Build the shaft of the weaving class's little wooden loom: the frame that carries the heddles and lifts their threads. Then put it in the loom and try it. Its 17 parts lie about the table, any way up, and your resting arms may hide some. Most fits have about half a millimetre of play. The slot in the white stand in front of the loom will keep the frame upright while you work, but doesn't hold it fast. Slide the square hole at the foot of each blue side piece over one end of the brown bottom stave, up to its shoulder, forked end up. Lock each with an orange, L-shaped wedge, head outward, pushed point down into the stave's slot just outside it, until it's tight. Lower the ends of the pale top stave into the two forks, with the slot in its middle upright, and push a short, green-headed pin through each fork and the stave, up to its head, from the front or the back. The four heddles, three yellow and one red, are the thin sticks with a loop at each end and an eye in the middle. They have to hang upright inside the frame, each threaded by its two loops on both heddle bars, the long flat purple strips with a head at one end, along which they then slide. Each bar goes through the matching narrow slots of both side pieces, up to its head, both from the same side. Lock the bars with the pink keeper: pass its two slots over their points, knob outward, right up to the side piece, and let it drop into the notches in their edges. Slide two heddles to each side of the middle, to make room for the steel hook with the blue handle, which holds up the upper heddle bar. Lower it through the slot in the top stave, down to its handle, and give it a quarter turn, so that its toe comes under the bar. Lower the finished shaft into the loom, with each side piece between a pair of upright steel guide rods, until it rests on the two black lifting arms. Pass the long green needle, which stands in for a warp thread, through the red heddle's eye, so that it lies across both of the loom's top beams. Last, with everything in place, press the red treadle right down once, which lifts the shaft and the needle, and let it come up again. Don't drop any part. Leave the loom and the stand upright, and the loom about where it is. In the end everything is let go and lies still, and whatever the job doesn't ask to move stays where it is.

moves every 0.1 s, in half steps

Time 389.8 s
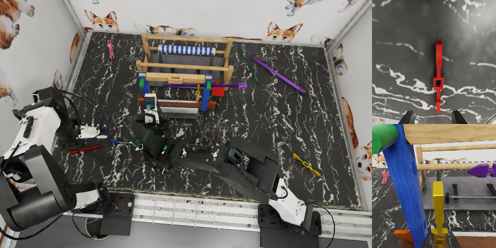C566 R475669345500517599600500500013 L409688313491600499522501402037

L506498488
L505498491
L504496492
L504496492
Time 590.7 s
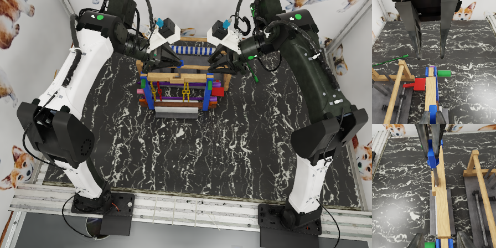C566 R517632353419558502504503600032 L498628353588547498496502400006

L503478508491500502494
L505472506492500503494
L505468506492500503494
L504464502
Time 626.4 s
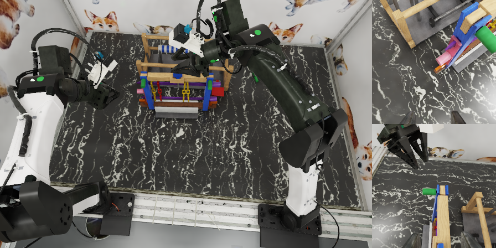C566 R491630352413548504500491600039 L445651344543577547578495438035

R503496498
R502498499
hold
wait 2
R502518506498502497500
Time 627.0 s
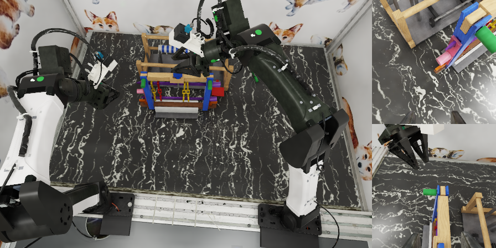C566 R491629352413548504500490600039 L445651344543577547578495438035

R504536515494504492500
R505542516491506492500
R506548518490506490500
R510558520487508487500
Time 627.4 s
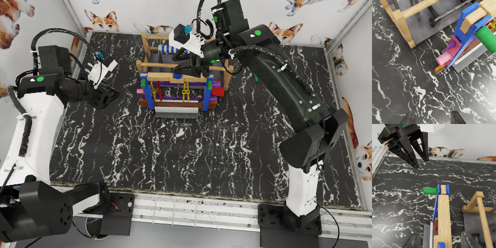C566 R491630352413549504500491600039 L445651344543577547578495438035

R516566523485510484500
R516574523481510482500
R514578522479508483500
R512576521481508485500
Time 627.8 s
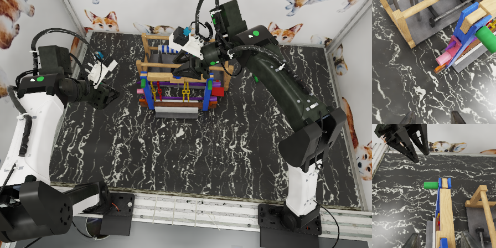C566 R492634352415552503501496600039 L445651344543577547578495438035

R510568520482506486500
R511562517485506487500
R511560517485506487500
R511554514486506488500
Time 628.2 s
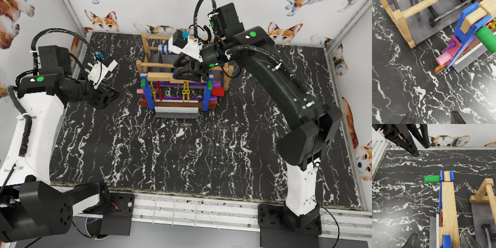C566 R492637351416554501501500600039 L445651344543577547578495438035

R511548514486506488500
R509542515489506489500
R511540517490506490500
R509538518493506491500
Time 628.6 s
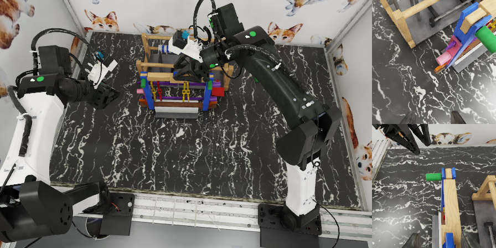C566 R492638351416555500501502600039 L445651344543577547578495438035

R508540519493506491500
R508538519494506492500
R508538519494504492500
R508538519494504492500
R508538519494504492500
R508538519494504492500
R508538519494504492500
R508538519494504492500
R508536517494504492500
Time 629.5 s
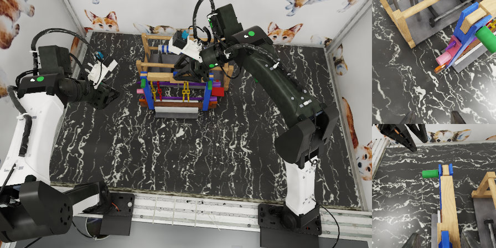C566 R493640352417556500503504600039 L445651344543577547578495438035

R506524511495504494500
R502508503
hold
R500496500
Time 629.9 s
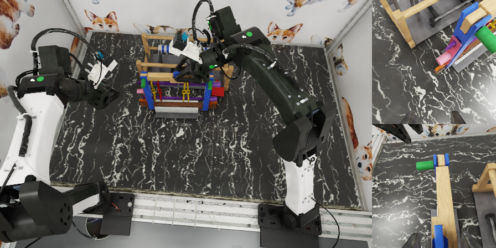C566 R493643353419558500504506600039 L445651344543577547578495438035

R500494500
R500494500
R499494498
R500494500
R499494498
R499494498
R499494498
R500494500
R500494500
R500494500
R499494498
R499494498
R500494500
R500494500
R500494500
R500494500
R500494500
R500494500
R500494500
R500498500501500502490
R500500500500500500490
R499502498500500500486
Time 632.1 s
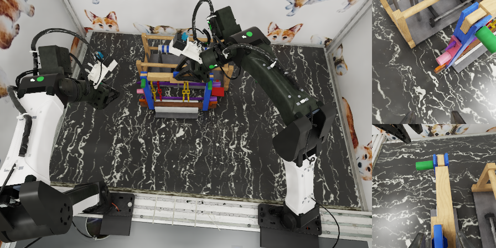C566 R493643353419558500504506600028 L445651344543577547578495438035

R499502498500500500491
R500500500500500500495
hold
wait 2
R500502500500500500493
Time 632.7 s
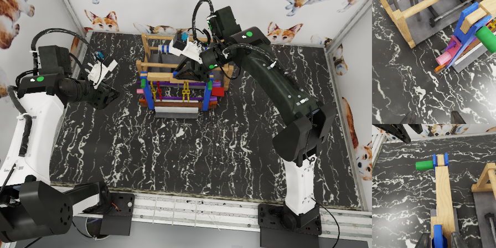C566 R493643353419558500504506600020 L445651344543577547578495438035

R500500500500500500493
hold
hold
hold
hold
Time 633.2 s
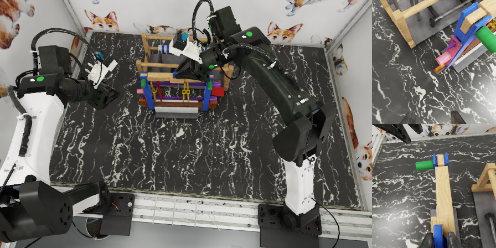C566 R493643353419558500504506600015 L445651344543577547578495438035

R500500500500500500485
R500500500500500500485
R500500500500500500494
R500500500500500500494
R500500500500500500494
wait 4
R498498494
R496498488502500499494
R497498487
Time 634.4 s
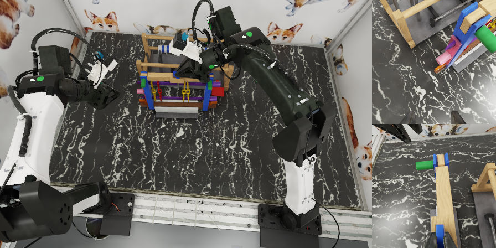C566 R493643353419558500504506600007 L445651344543577547578495438035

R495496491503504498494
R494492492504506499494
R491494492503512498494
R493496491502514499494
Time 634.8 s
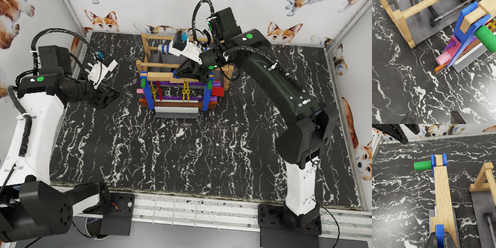C566 R493643353419559503508505600007 L445651344543577547578495438035

R494496492502520499494
R494498495502522499494
R494498495502526499494
R495498496502530499494
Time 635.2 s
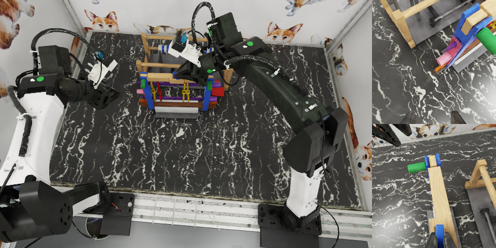C566 R493643353420559512518504598007 L445651344543577547578495438035

R496498498502534499494
R496498498499536498494
R497498500499538498494
R498498501498540501494
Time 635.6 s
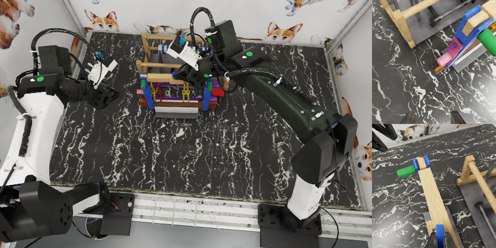C566 R493643353424560525533503594007 L445651344543577547578495438035

R500500500498540501494
R500500500498540501494
R501500502498540501494
R502502499499540498494
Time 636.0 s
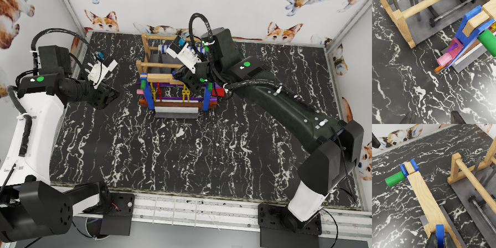C566 R492643353430560538550504587007 L445651344543577547578495438035

R504502499499540498494
R506504498499540498494
R508504497497540500494
R508504497497538500494
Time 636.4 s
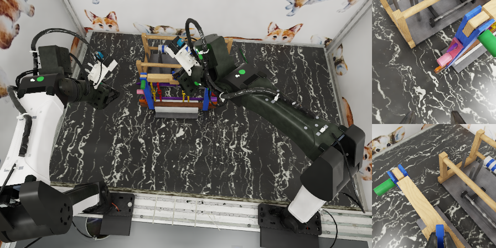C566 R492643353438561550564503577007 L445651344543577547578495438035

R509506495497538500494
R511506494499538498494
R509512495498536497494
R506518495496532495494
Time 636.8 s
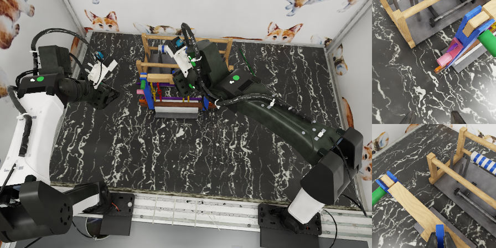C566 R492643353447561559576503565007 L445651344543577547578495438035

R506522498494530495494
R506522498494532495494
R506524498492534493494
R506524498494536492494
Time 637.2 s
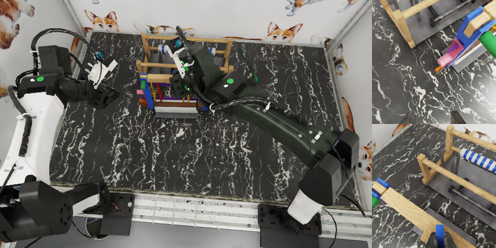C566 R492643353456562565584503554007 L445651344543577547578495438035

R506524498497538492494
R508524497497540492494
R509524495497540492494
R510524497497540492494
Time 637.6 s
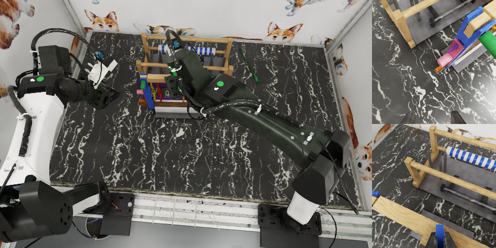C566 R492643353469563572592501539007 L445651344543577547578495438035

R510524497497542492494
R510522497497542492494
R512522496497542492494
R511520494498540494494
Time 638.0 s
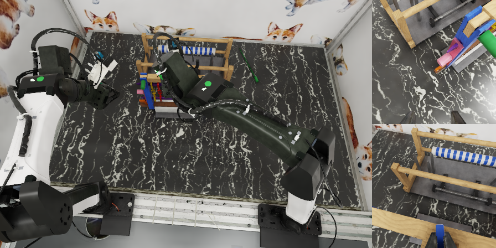C566 R492643353483563576598501521007 L445651344543577547578495438035

R511518494498540494494
R513514497501538494494
R516510501501536494494
R514506502502528496494
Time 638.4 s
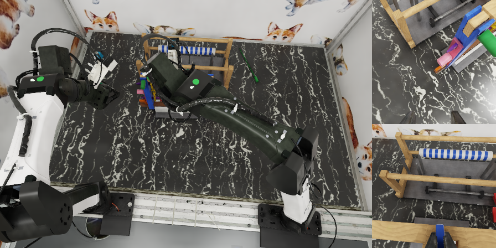C566 R493643354495563577600501505007 L445651344543577547578495438035

R512502506503522498494
R511504504503516498494
R510504503505512496494
R510504503505510494494
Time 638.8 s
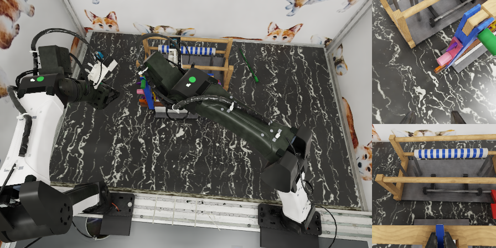C566 R493643354499564577600502500007 L445651344543577547578495438035

R507504502505508494494
R507504502505506494494
R507502502505506494494
R507504502505506494494
R507504502505506494494
R507504502505506494494
R505504504505506494494
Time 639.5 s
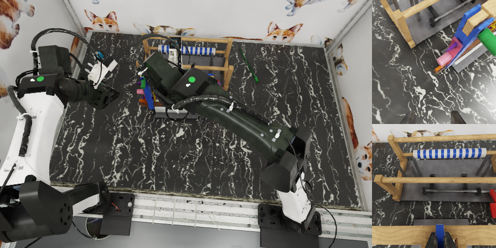C566 R493643354500564577600502499007 L445651344543577547578495438035

R505504504505504494494
R504504502504504495494
R501504502502502496494
R501504502
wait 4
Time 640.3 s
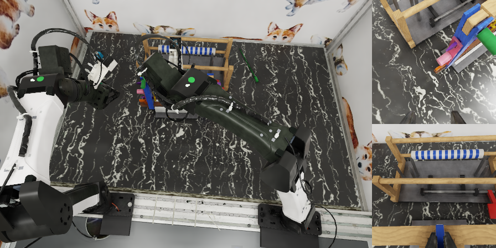C566 R494643354501563578600501498007 L445651344543577547578495438035

hold
hold
hold
hold
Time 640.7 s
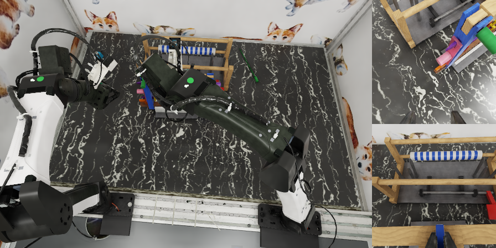C566 R494643354502562578600500497007 L445651344543577547578495438035

hold
hold
R500502500500500500530
R500502500500500500530
R500502500500500500522
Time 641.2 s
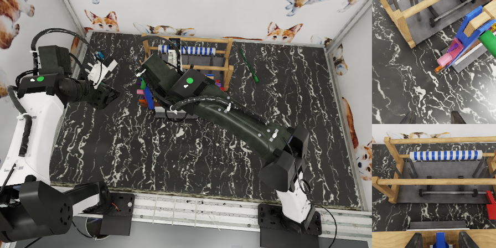C566 R494644354503562578600499497035 L445651344543577547578495438035

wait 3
R505480496502500503500
R508464494505500506500
R510458487505502506500
R511452479505502504500
R512444470504502505500 L502500499
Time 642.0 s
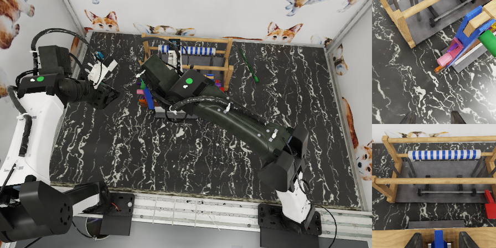C566 R494644354504563578600498496035 L445651344543577547578495438035

R511434461504500505500 L504502499501504502500
R510422457506502508500 L513498490507506509500
R513416455506502508500 L521494481512510516500
R512424457506502508500 L531486468520514522500
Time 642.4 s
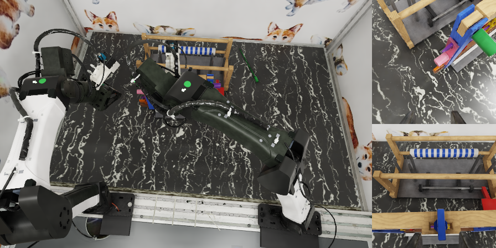C566 R493640348504562578600497497035 L447651343542577548576498435035

R512434463503502508500 L535480460528516526500
R532442480503500508500 L534476453535516529500
R548446493503498510500 L532476450539516531500
R575454505505498506500 L528478458542514531500
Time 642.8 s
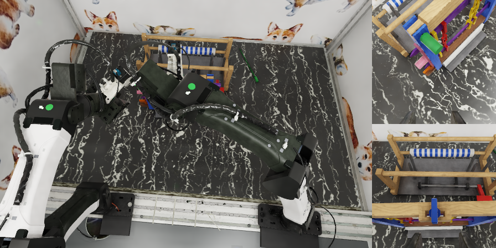C566 R496637345504563578600496498035 L455647333539573555567518428035

R587454514508498504500 L524480469543512530500
R568456518509498505500 L510488487533506523500
R562462521510496503500 L507492502530504519500
R560472522510496500500 L510494513532502518500
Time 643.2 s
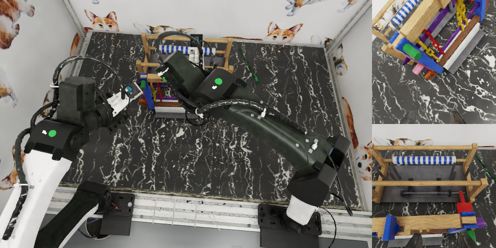C566 R510634348508561579600493495035 L460645329537568564559536428035

R574480521509496495500 L520496512533506520500
R552472515508496501500 L513492513528502514500
R558468519510496503500 L516490523528500514500
R560472519511496501500 L523494530531502514500
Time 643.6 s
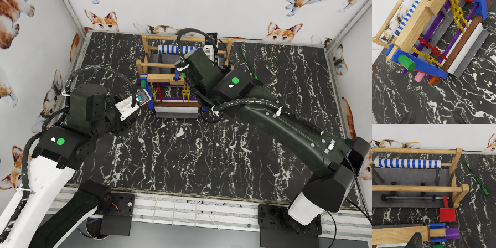C566 R521636352513559580599488493035 L464646329536563569552548429035

R575482515510496497500 L539500531533506517500
R577490521509494498500 L549504538536504517500
R575496528509494498500 L559502543541502517500
R559500527507490499500 L559498543542500515500
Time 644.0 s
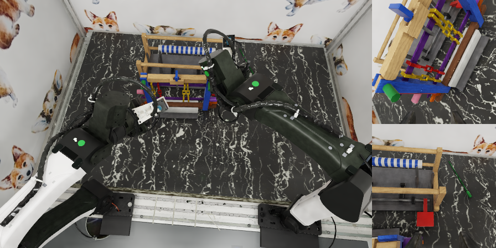C566 R535640354518558580598481492035 L474650331537558572540560431035

R549508530504488502500 L556494543544498514500
R544514534504486505500 L553486540546496510500
R545518536504484505500 L555486535546496510500
R538524536502484506500 L546484530545494508500
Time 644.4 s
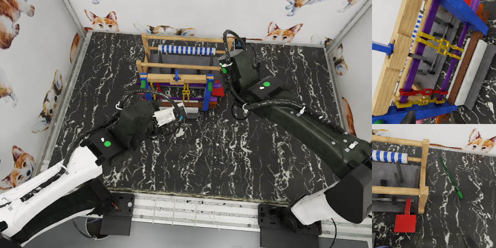C566 R546648359519561577597477494035 L485653334536550579531574440035

R527524535502482509500 L535478526541492507500
R518524536502480509500 L526472523539490505500
R517532538499480508500 L523472520538490503500
R521542540497480510500 L518478516539488508500
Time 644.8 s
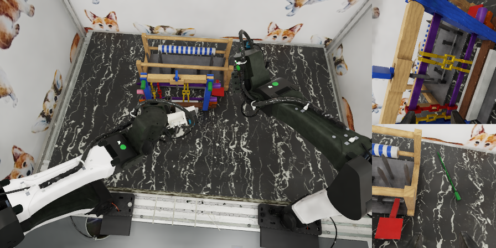C566 R552655364515563576598478499035 L491653336533539586526583451035

R524552544499478511500 L514480515539488511500
R526560543496476511500 L511476514540488512500
R526560543498474514500 L504472515540484512500
R523554546499470516500 L495470514540482512500
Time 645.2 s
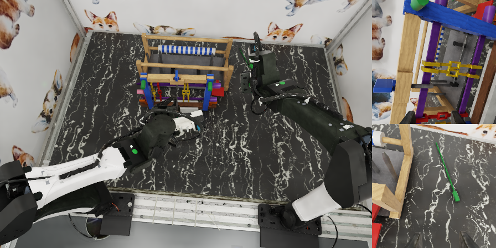C566 R561667369509568573598481505035 L494654337529529591518592465035

R520552542501470517500 L490468513537482512500
R523552540503468518500 L483468513535480513500
R525552536506468518500 L479468512534478514500
R527550532508468519500 L477472510532478515500
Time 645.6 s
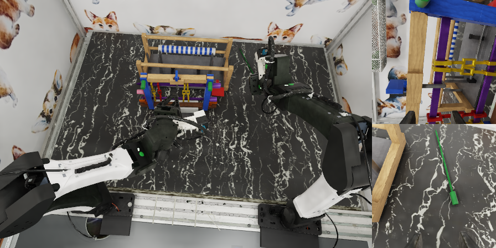C566 R570678374499571571598488514035 L493652339521517596511597480035

R526542528510468520500 L475476507529478515500
R521532524512468519500 L474476505527480512500
R513522520513470517500 L477478503523482510500
R506512518514474515500 L480478500519484508500
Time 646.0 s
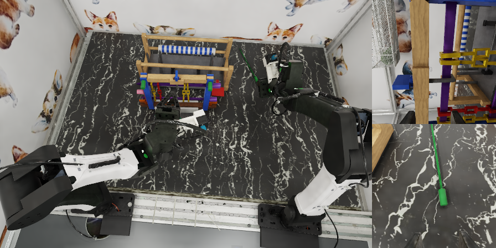C566 R578687376489570571598494521035 L491651340513509599502600491035

R501508514514476512500 L482482499516486505500
R497506515511480511500 L481486502512488503500
R494504515510484510500 L479490506510488500500
R492504516507488509500 L479490509509488498500
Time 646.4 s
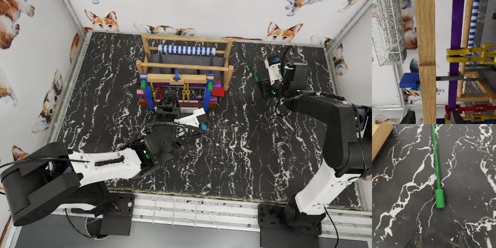C566 R579690377483569571597497526035 L491649341510504599499600496035

R492500516508490507500 L480492510506488498500
R495496519508490507500 L477492513506488498500
R499494521508492507500 L478492514506488498500
R500488523511492507500 L481490512506490495500
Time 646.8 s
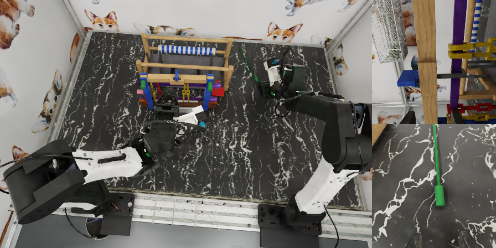C566 R580694378482570570596498526035 L489649343507503600498600497035

R496482521511492507500 L486490508506492495500
R492478519512492506500 L490488503505494494500
R491476517511492504500 L491490502504494495500
R491476517511492504500 L491490502504494495500
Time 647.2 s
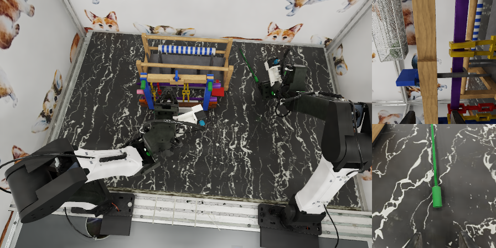C566 R580694378482569570596498526035 L489649343506502600498600498035

R491478517509492505500 L493492501504494495500
R491478517509492505500 L491492502504494495500
R489478516509492505500 L493492501504494495500
R491478515509492505500 L493490501504494495500
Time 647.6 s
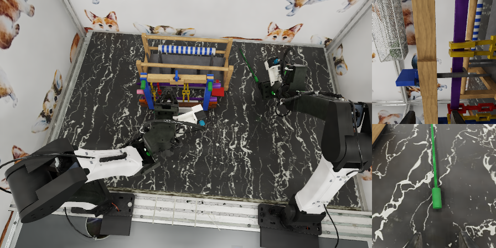C566 R580694378482569570596498527035 L489649343506502600498600498035

R491480515509492505500 L491490502504494495500
R490480513509492505500 L491490502504494495500
R491478515509492505500 L493490501504494495500
R491480515509492505500 L493490501504494495500
R490480513509492505500 L493490501504494495500
R491480515509492505500 L493490501504494495500
R491480515509492505500 L493490501504494495500
R491480512508492504500 L493492501504496495500
R493480513508492504500 L496492501
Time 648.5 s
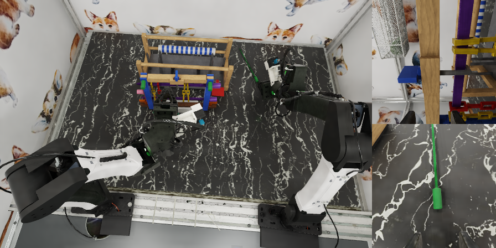C566 R580694378482569570596498527035 L488648343504501600499600499035

R493480513509492505500 L497496500
R493480513509494505500
R491480515509494505500
R493480513509494505500
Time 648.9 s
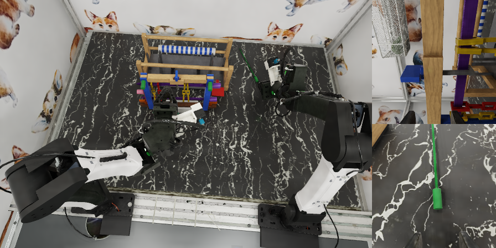C566 R580693379482569570596498527035 L488648343504500600500600500035

R491480512508494504500
R491480512508494504500
R493482513508494504500
R494482512506494505500
R494480512506494505500
R494482512508494504500
R491482512506494505500
R491482512506494505500
R491482512506494505500
R494482512506494505500
R494482512506494505500
R493484511506494505500
R493488508505494504500
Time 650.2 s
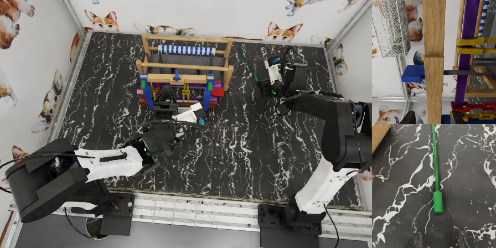C566 R580693379481568571596499527035 L488648343504500600501600500035

R495488506505494504500
R495488506505496504500
R495488506505496504500
R495488506505496504500
R495488506505496504500
R495488506505496504500
R496488508505496504500
R498490507504496502500
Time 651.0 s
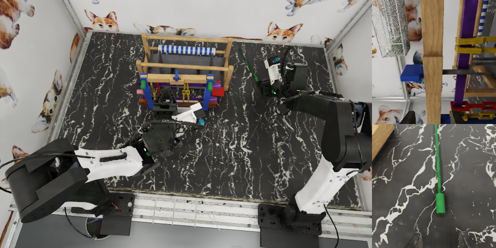C566 R579692379479567571596500529035 L487648343504500600500600500035

R499492506
R499492506
R499494506
R501494504
R500496503
R500496503
R500496503
R494496502 L504500499500502500500
R488496501501500502500 L507500499500504500500
R486500511 L511500507502506499500
